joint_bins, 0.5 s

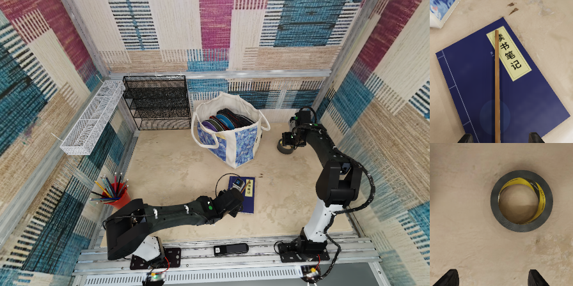R joints -5 110 96 -47 0 1, 477 -344 145, 50 -5 -87, -9 -100 0, 58. L joints -68 86 49 -11 -19 -22, 201 -32 95, 55 -46 -70, -63 -78 2, 44. Camera -133 66 869, 65 -2 -76, -4 -100 0

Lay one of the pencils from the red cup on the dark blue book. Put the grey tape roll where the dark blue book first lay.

128 129 129 127 129 128 152 127 123 152 82 133 122 153
